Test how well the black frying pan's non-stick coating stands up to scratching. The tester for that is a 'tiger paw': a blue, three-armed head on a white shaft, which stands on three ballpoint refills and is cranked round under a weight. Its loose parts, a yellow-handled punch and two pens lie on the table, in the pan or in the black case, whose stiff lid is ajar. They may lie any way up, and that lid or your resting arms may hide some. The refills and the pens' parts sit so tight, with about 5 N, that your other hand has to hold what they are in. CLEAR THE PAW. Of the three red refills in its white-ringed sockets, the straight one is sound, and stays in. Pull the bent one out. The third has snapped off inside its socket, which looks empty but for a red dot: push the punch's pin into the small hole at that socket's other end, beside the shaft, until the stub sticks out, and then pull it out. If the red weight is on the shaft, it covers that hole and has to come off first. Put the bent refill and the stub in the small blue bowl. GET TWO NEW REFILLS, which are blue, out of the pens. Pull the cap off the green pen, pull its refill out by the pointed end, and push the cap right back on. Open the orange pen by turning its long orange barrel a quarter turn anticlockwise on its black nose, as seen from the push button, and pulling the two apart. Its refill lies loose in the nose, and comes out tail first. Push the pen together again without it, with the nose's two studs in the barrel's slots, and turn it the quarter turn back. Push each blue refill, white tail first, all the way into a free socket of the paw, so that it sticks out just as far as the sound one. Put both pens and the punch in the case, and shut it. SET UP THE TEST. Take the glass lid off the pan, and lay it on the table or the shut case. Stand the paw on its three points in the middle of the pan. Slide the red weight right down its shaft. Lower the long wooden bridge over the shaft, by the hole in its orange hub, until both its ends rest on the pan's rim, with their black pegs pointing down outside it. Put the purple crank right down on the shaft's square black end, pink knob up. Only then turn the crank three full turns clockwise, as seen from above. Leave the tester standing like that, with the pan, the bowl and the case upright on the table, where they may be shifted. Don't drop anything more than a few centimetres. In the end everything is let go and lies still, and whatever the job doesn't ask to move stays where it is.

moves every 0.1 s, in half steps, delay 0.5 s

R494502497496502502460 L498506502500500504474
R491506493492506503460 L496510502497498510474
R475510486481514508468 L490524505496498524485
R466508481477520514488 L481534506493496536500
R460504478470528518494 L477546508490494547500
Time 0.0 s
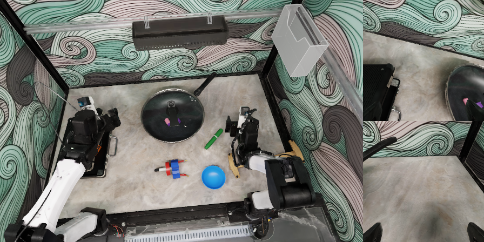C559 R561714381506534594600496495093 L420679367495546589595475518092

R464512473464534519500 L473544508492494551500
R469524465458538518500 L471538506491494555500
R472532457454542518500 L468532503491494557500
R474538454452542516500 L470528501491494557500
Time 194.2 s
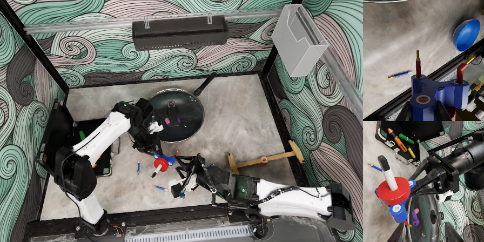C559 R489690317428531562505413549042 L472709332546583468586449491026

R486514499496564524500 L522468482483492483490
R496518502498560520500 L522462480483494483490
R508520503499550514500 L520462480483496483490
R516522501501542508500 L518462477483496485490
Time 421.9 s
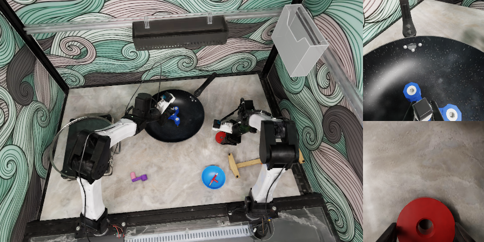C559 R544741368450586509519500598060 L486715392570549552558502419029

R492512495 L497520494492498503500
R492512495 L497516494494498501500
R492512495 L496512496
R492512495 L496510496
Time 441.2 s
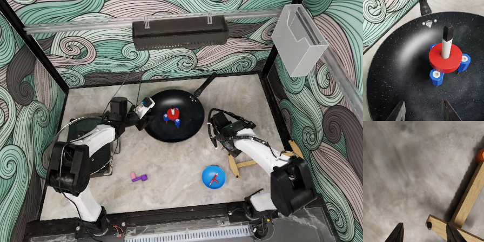C559 R556722345531593522553502415046 L462712386564553556559513420040

R540512473503524494500
R536508475501520494500
R532502481503518494500
R528500480503514494500
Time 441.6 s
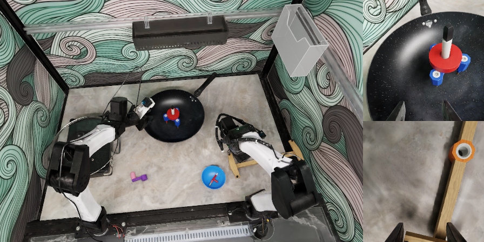C559 R563727340534593514538500408046 L462712386564553556559513420040

R526500480501512494500
R526500480501512494500
R526500480501512494500
R526500480499510494500
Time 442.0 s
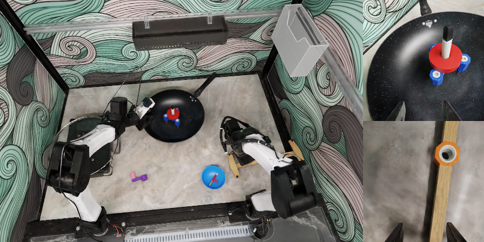C559 R567730338535593511529500404046 L462712386564553556559513420040

R522496482499508494500
R517492485501506494500
R513492485499504494500
R513492485499502494500
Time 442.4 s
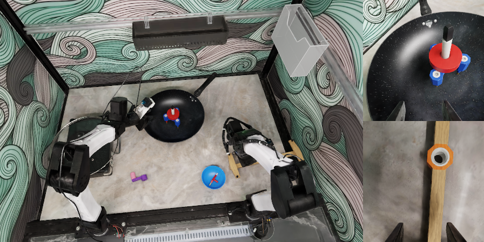C559 R569732336536593509525500403046 L462712386564553556559513420040

R513492485499502494500
R513492485499502494500
R513492485499502494500
R511492487499502494500
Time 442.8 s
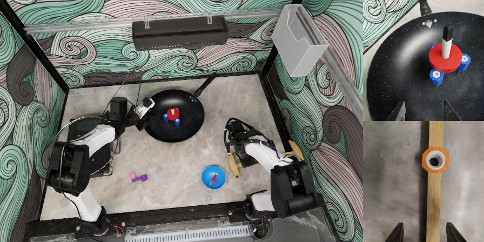C559 R570732336536593509523501403046 L462712386564553556559513420040

R509496491496502496500
R504498494
hold
hold
hold
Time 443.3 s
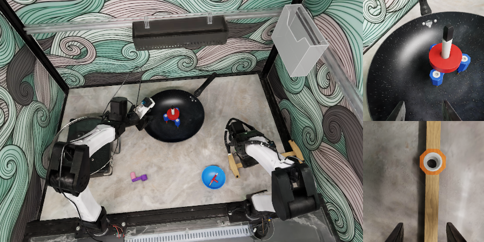C559 R571731335537592509522501402046 L462712386564553556559513420040

hold
hold
hold
hold
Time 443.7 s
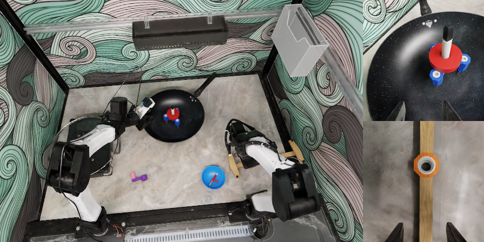C559 R571731334538592508521499402046 L462712386564553556559513420040

hold
R498500504
R498498504
R498498504
R498498504
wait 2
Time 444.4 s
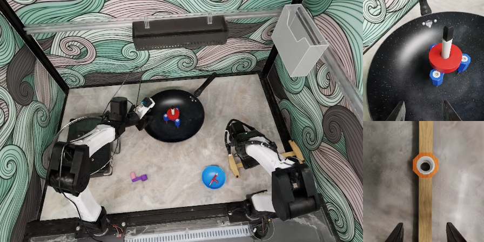C559 R571731334539592507521499402046 L462712386564553556559513420040

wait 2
R508512501502500498500
R518522502504500496500
R524536502506500497500
R528542496
R526540500
R520532504502496496500
R516528503502496496500
